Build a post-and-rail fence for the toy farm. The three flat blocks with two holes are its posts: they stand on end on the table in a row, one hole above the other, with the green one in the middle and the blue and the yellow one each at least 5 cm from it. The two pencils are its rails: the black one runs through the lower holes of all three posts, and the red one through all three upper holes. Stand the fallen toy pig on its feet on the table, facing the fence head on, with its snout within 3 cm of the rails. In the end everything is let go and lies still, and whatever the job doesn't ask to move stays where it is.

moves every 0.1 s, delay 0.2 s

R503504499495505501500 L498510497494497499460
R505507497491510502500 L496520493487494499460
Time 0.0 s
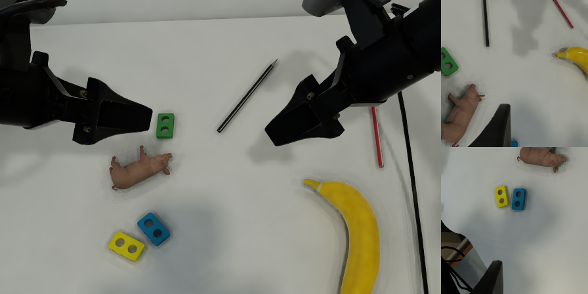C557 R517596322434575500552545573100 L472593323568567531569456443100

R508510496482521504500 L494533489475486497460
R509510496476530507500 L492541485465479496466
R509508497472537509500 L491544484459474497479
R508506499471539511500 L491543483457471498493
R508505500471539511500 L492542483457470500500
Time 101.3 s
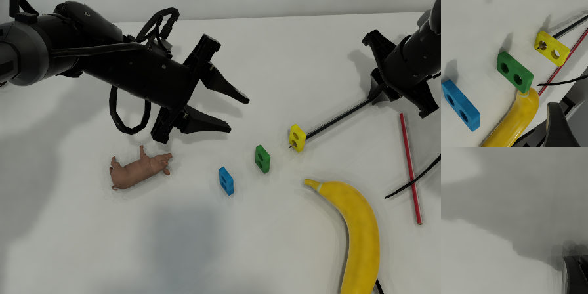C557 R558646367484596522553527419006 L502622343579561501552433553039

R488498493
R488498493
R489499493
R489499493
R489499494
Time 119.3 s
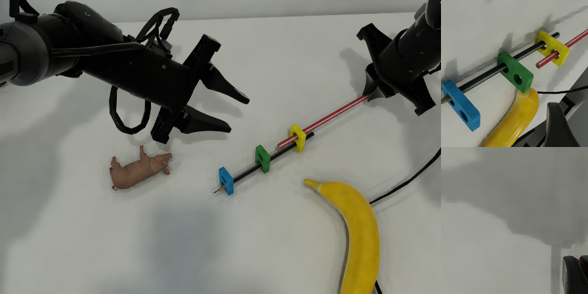C557 R554640364484596523552528419006 L502622343579561501552433553039

R496500498
hold
hold
hold
R497500497
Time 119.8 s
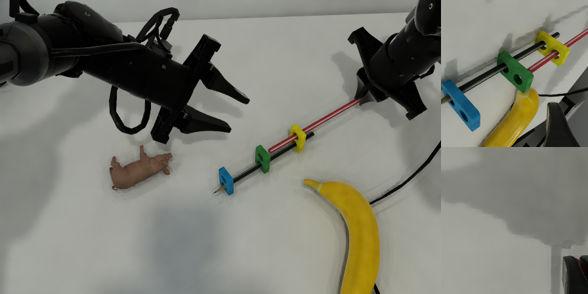C557 R552640363484596523552528419006 L502622343579561501552433553039

R493500495
R490500494
R488500493
R488500493
R488500493
R488500493
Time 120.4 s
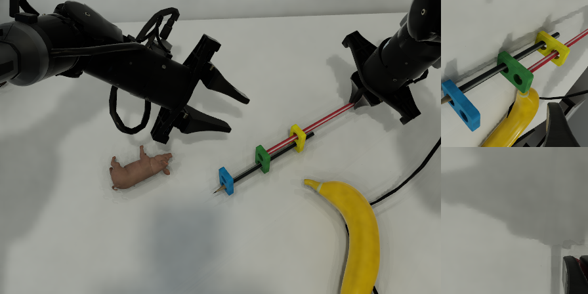C557 R549640361484596523552528419006 L502622343579561501552433553039

R488500492
R489500492
R489500493
R489500493
R488500493
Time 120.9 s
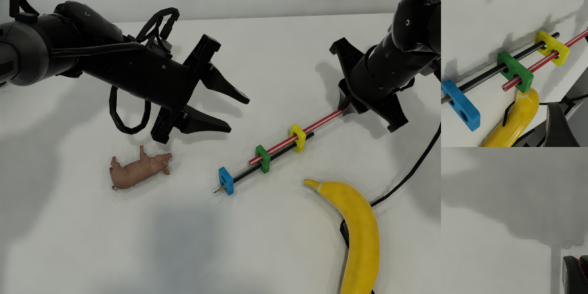C557 R544640357484596523552527419006 L502622343579561501552433553039

R488500493
R488500493
R492500495
R496500498
hold
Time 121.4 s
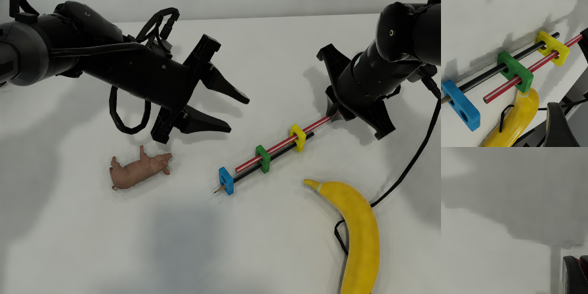C557 R540640355485596523552527419006 L502622343579561501552433553039

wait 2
R497500498
R494500495
R491500493
R490500493
R489500493
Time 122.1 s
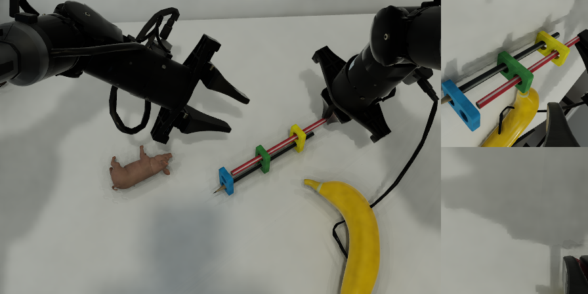C557 R538640353485596523552527419006 L502622343579561501552433553039

R490500493
R493500495
R497500498
hold
hold
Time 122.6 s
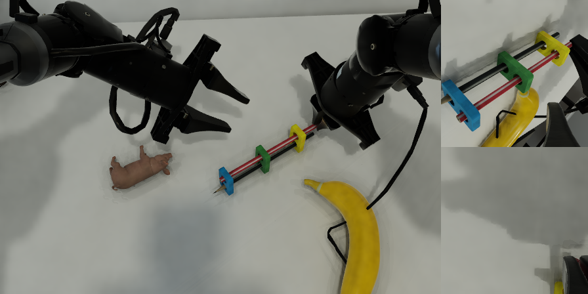C557 R534640351485596523552527419006 L502622343579561501552433553039

hold
R496500498
R493500496
R491500494
R490500494
R494501496
R497501498
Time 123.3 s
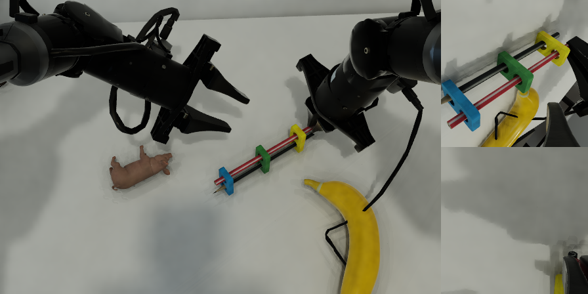C557 R532639350485596523552527419006 L502622342579561501552433553039

hold
hold
hold
R500500499500499499517 L493503498502502505505
R500500499500499499517 L485506495504503509505
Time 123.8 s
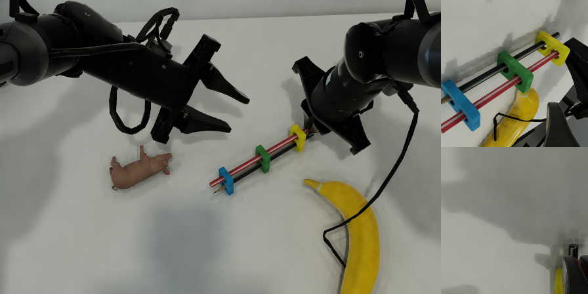C557 R531640349485596523552527419006 L502622342579561501552433553039

R500500500500499500511 L477509492512510518500
L471510491519516525500
R502487501 L468510493524521530500
R505475502 L469510494526524533500
R509468488501500501500 L471509494525526533500
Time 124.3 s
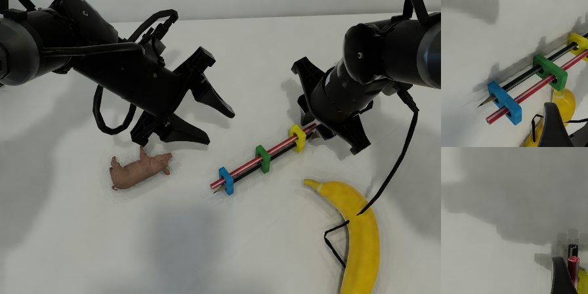C557 R531639349485596523553528420021 L495624339566575499570439537043

R515467475 L472508495525527533500
R514483473 L473507497524528532500
R512499477497500498500 L474506498523529532500
R508506486496500498500 L475505499522531531500
R505505493497500499500 L476505499521532530500
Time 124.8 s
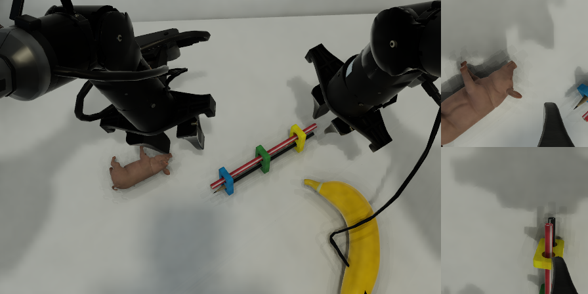C557 R533628343484595526553530421021 L483629334527596508596474488043

R503502497 L477504500520533530500
R502501498 L478504500519535529500
R502501498 L480504500517536528500
R503501498 L481504500515536527500
R502501498 L485503500512532524500
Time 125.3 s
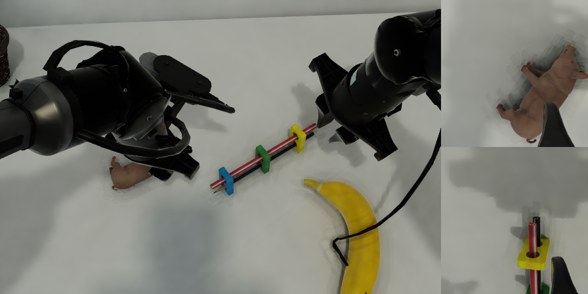C557 R534629341485596524553528420021 L473632331492596527580522444043

L488503501510529521500
L493503502506521515500
L496504502504515510500
L501501502503509504500
L503501502502505501500
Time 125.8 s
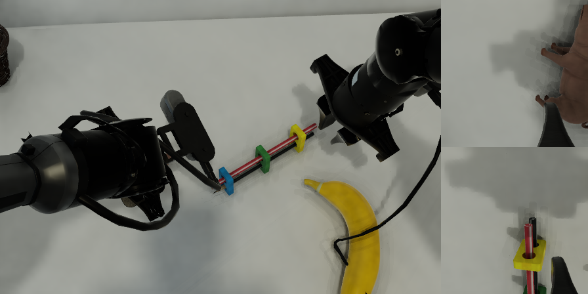C557 R535630341485596523553527420021 L465635330476587543542549424043

L504500502501503499500
L505499502
L504499502
L504499502
L503499502
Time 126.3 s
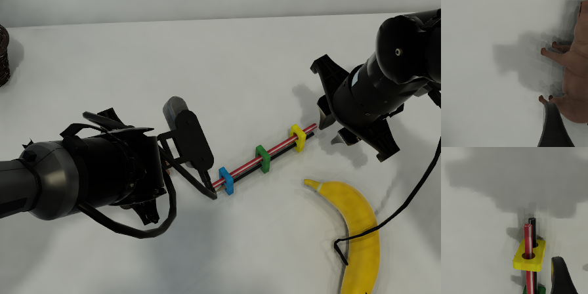C557 R535630340485596523553527420021 L465635330476586545537551422043

L502499501
hold
hold
hold
L500505502
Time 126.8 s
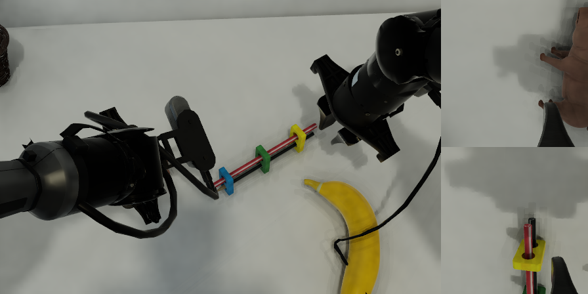C557 R535630340485596523553527420021 L465635331477586546536551422043

L499510503
L498516505
L497523505
L496522505
L496519504
L496512502
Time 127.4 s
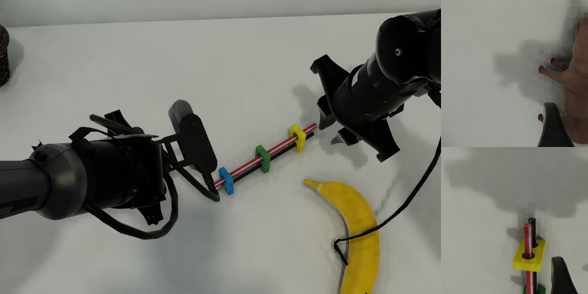C557 R535630340485596523553527420021 L466639332479585548535552422043

L497508500
L497506500
L496506499
L496505499
L497505499
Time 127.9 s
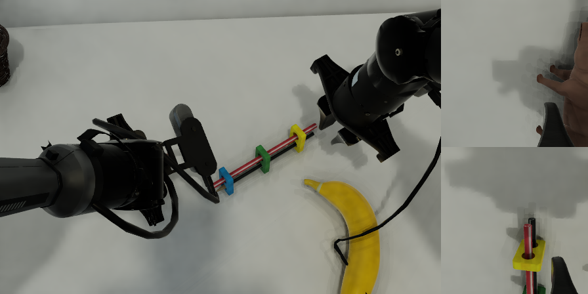C557 R535630340485596523553527420021 L466641333479585548535552422043

L497504499
L498503500
hold
hold
hold
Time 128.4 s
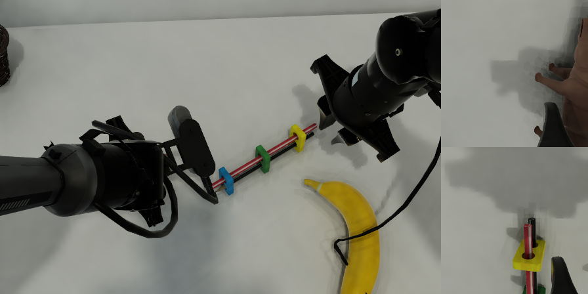C557 R535630340485596523553527420021 L465643333478586547536552422043

hold
L500501501501500500489
L500503502501500500489
L500503501500500501481
L500502500500500501486
L500501500500500500490
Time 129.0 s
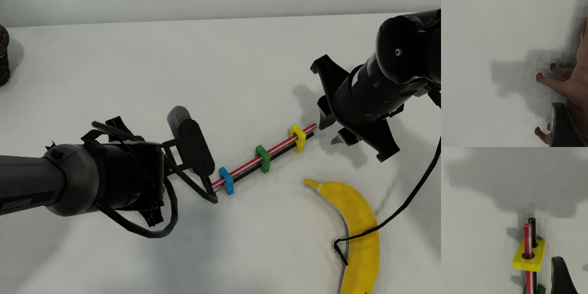C557 R535630340485596523553527420021 L465643333478585547536552423032

L501501500500501500490
L501501500500501500490
hold
hold
hold
hold
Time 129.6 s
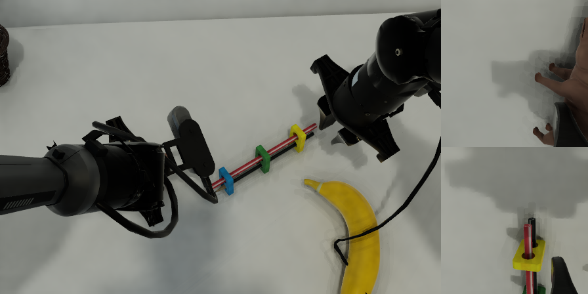C557 R535630340485596523553527420021 L465643334478585547536552423030

L501489499501500497490
L503478498503499495490
L514464495506493481490
L524453493510487467490
L532456491508482457490
L537463490505480453490
L538470489500478452490
L539474488497477451490
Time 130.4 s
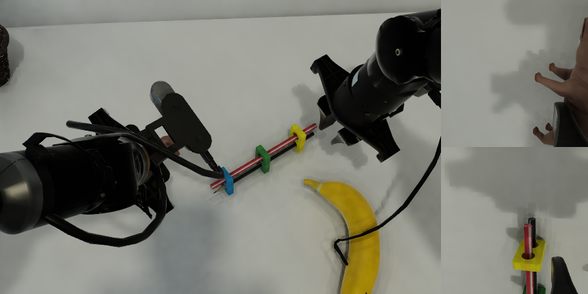C557 R535630340485596523553527420021 L472631331499585553561542433030

L540477488493477452490
L541479488491477452490
L542482488488478453490
L542484488485477453490
L544487487482478454490
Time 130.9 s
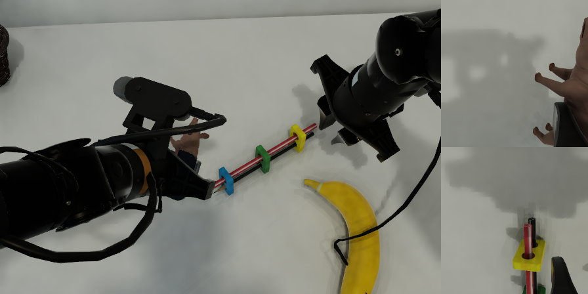C557 R535630340485596523553527420021 L486625326534578552590488459030

L545490487480478455490
L546499486477478458490
L546505486474478460490
L541516488475480468490
L537524490476482475490
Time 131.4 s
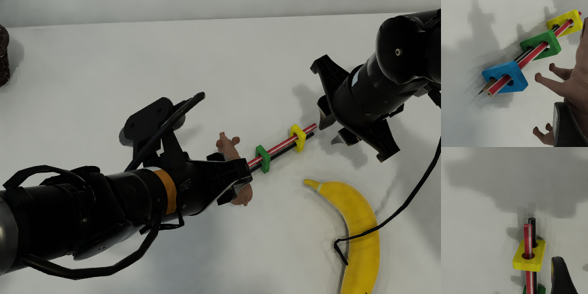C557 R535630340485596523553527420021 L504625319560563548573431499030

L525524494484489486490
L517520498490493493490
L511506502497497496490
L509496504500499496490
L508491505502499496490
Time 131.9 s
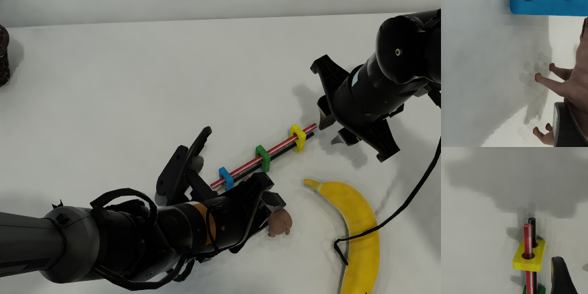C557 R535630340485596523553527420021 L513637315565563543553422533030

L507490505502500496490
L507490504503500497490
L507490504503500497490
L505492503503501498490
L503494502
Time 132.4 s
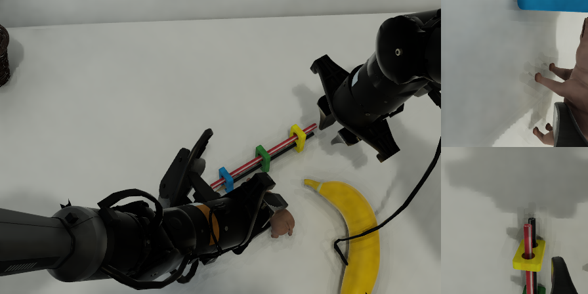C557 R535630340485596523553527420021 L514638315565562543552422535030

L502496501
L501497501
hold
hold
hold
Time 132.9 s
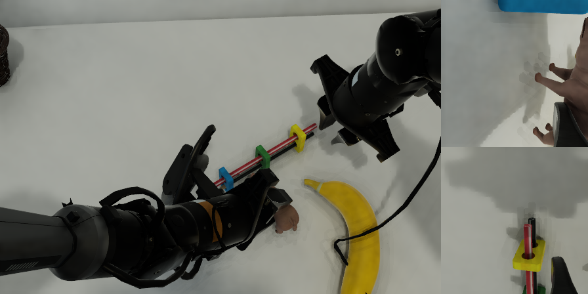C557 R535630340485596523553527420021 L515636316567560544550420533030

L500502500
L500506500
L500508499499500499490
L499511499
L498511498
L497510498
L496509497
L496509497
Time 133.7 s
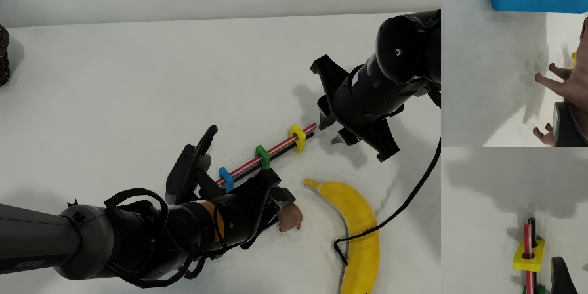C557 R535630340485596523553527420021 L517636316568558545549418531030

L496509497
L496509497
L497508498
L498505499
L499502499
hold
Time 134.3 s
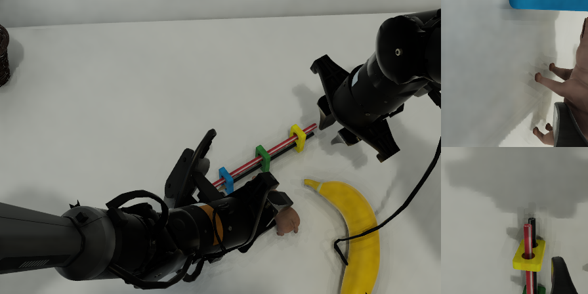C557 R535630340485596523553527420021 L516638316568559544549419533030

hold
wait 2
L500500501500500500518
L500500501500500500518
L500500500500500500512
hold
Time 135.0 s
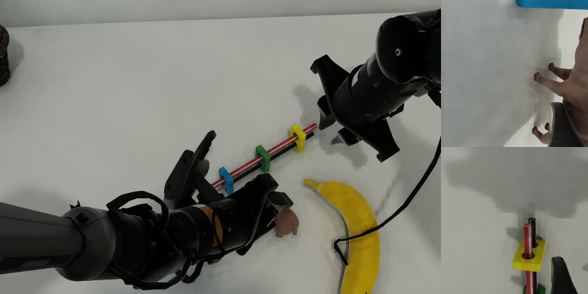C557 R535630340485596523553527420021 L516639315567560544550420533040

hold
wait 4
L495493497
L490487493
L480474487
L473464483
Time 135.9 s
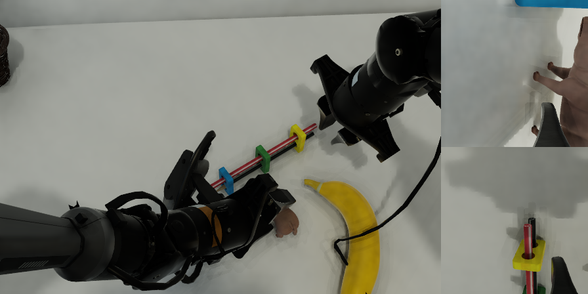C557 R535630340485596523553527420021 L515638315568559544549419533047

L473464483
L476469486
L482479490
L487487494
L491495497
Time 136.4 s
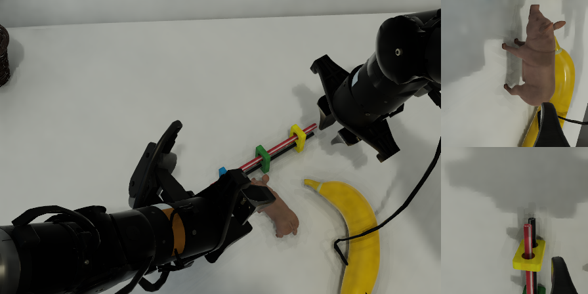C557 R535630340485596523553527420021 L507624309569558543548419532047

L494498499
L495500500
L495500501
L496500501
L496500501
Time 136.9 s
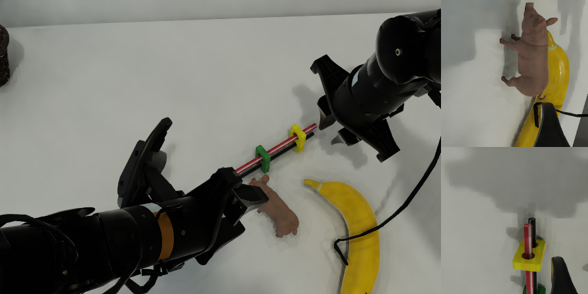C557 R535630340485596523553527420021 L506622308569559543549419532047

L497500500
L498500500
hold
hold
hold
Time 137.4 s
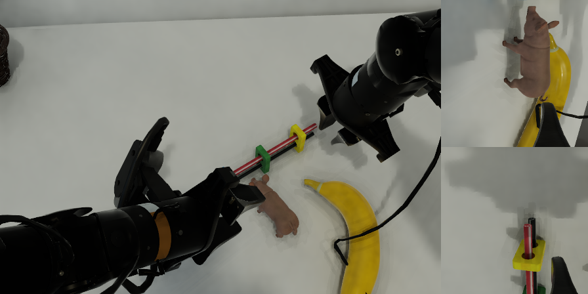C557 R535630340485596523553527420021 L505622308568559543549419533047

hold
hold
hold
hold
hold
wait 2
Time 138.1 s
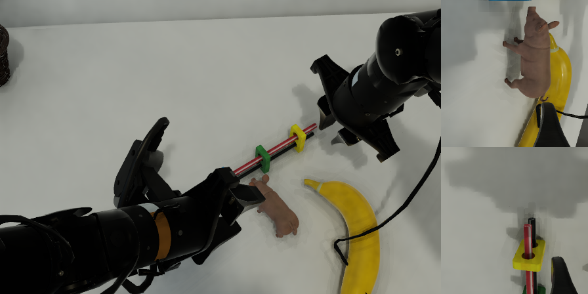C557 R535630340485596523553527420021 L505622308568559543550420532047

hold
hold
hold
hold
hold
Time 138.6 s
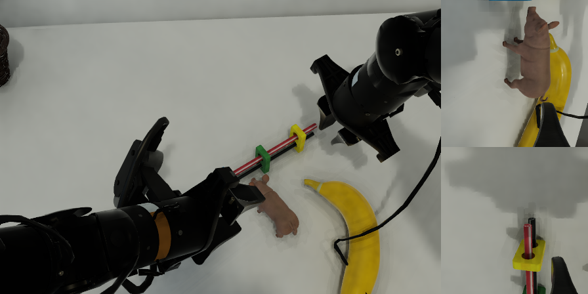C557 R535630340485596523553527420021 L505622308568559544550420533047

done
